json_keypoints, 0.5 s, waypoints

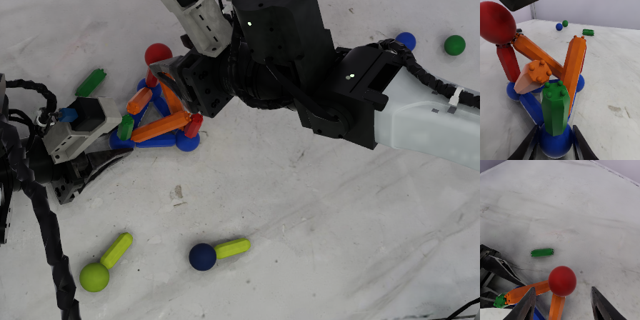R 362 65 126, 52 53 -67, 71 -70 0, 55. L 298 124 25, 34 -91 -24, -94 -35 1, 33. Camera 3 201 728, 34 -30 -89, -11 -95 27
{"right": {"points": [299.5, 1.3, 205.8, 335.5, 91.2, 125.7, 388.7, 39.1, 125.8]}, "left": {"points": [257.5, 232.8, 53.6, 272.9, 114.3, 24.9, 322.8, 132.9, 24.3]}}

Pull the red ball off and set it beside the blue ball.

{"right": {"points": [306.6, 13.4, 182.1, 345.5, 103.2, 103.3, 397.7, 49.8, 103.6]}, "left": {"points": [258.1, 234.1, 54.2, 292.4, 122.7, 23.9, 310.9, 130.3, 23.8]}}
